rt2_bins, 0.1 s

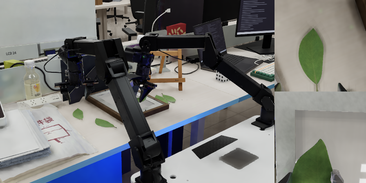R 396 41 61, -1 25 -97, 100 6 0, 41. L 508 261 81, 23 -11 -97, -38 -92 1, 60. Camera -610 830 627, 73 -57 -39, -62 -79 0

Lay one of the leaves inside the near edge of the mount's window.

0 129 129 127 128 128 125 153 128 128 128 128 128 128 85
